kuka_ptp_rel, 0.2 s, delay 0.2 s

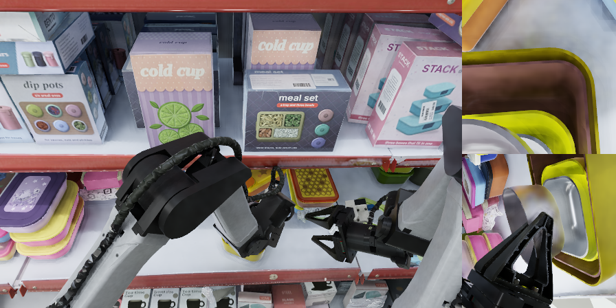R joints -25 116 30 17 -59 28, 304 -214 165, 53 70 -48, -36 -33 -88, 61. L joints -50 141 67 25 -23 -14, 376 -111 95, 69 -21 -69, -40 -91 -12, 4. Camera -84 -9 757, 73 -3 -68, -2 -100 1

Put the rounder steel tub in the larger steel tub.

R: GRIP(59.8)
L: PTP_REL {A1 0.04, A2 3.18, A3 1.04, A4 1.49, A5 -0.01, A6 0.12}
L: GRIP(0.0)
